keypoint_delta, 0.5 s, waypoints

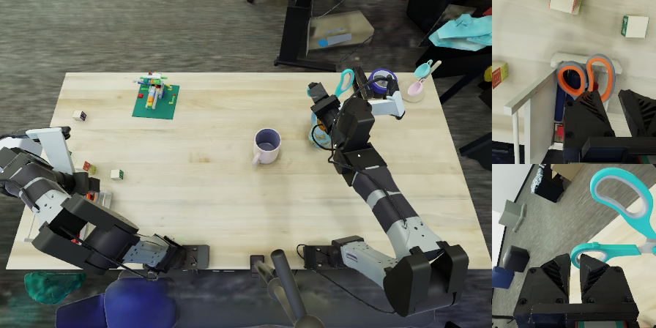R 191 595 455, -19 26 95, 60 79 -10, 10. L -482 755 208, -8 98 17, 99 7 12, 24. Camera 863, 0 93 36, 100 0 0

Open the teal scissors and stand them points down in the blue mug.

R522570495507498502491483504 L500500500495499500504500501
